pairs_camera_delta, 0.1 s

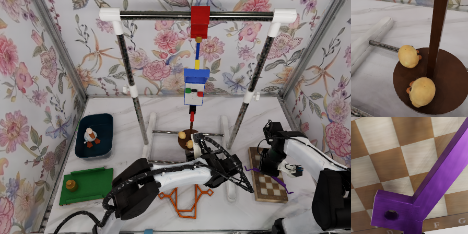R 361 221 872, 1 61 79, -35 74 -57, 11. L 70 132 840, -30 -37 88, 95 -24 22, 52. Camera 887, 0 -64 -77

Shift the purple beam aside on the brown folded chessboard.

R: position x=-1 y=+18 z=+12 rotation rx=-2.1 ry=+0.2 rz=-0.2 grip=-11 | L: grip=-1
